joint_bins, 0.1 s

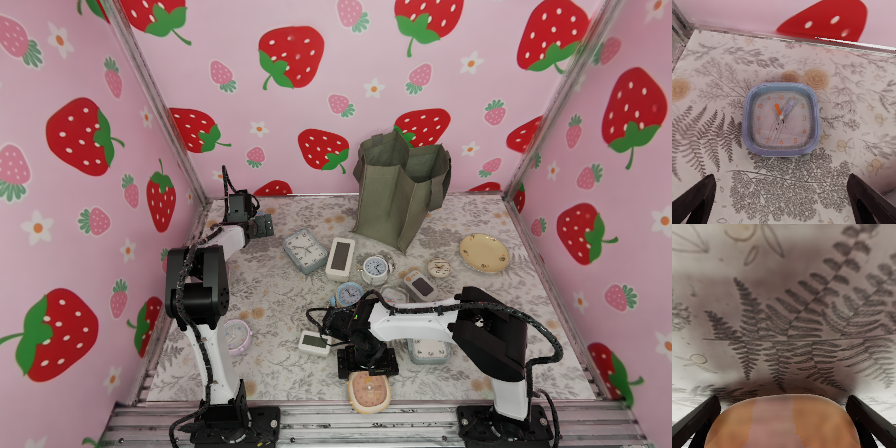R joints 66 113 72 -55 -11 62, 103 -1 18, -21 -2 -98, 5 -100 1, 95. L joints 2 118 81 -10 -6 -5, 538 344 89, 68 12 -72, 18 -98 0, 95. Camera -135 56 886, 65 2 -76, 0 -100 -2

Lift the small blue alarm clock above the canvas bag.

127 124 129 125 129 127 145 128 128 128 128 128 128 255
